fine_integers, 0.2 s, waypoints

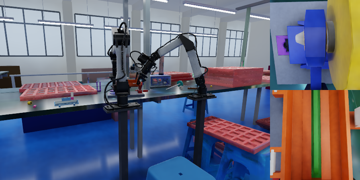R 324 59 107, 36 46 -81, 93 -27 25, 68. L 314 235 85, 23 -7 -97, -29 -96 0, 10. Camera -882 649 288, 89 -42 -18, -43 -90 0
32389,5854,10663,-22240,-18038,-8958,6789,31377,23531,8470,30516,-4563,3670,988

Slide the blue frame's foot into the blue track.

32399,5825,10657,-22254,-18035,-8936,2780,30579,21611,8645,29696,-4997,3341,0
